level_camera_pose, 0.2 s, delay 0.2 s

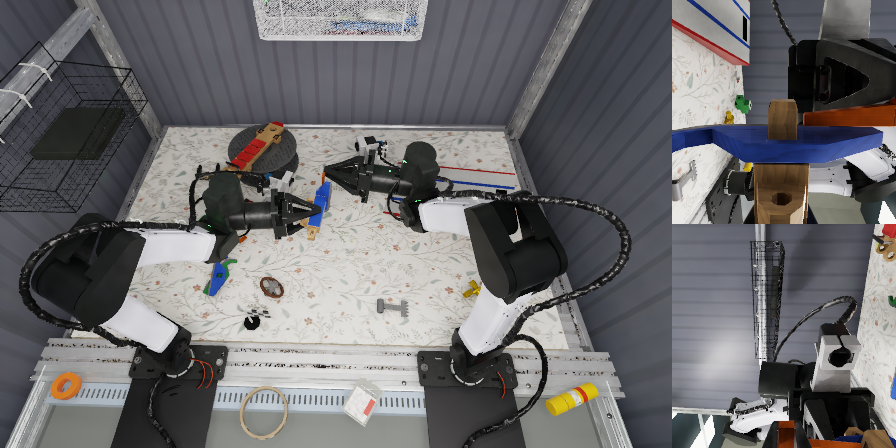R -20 569 521, -99 -6 16, -6 100 0, 9. L -51 622 453, 99 6 9, 6 -100 -2, 22. Camera 818, -1 83 56, 100 1 0
R495642380401494516494600500009 L487656363599506509506400498022

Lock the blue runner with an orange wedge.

R495642380402494517494600500000 L487656363599506509507400499000
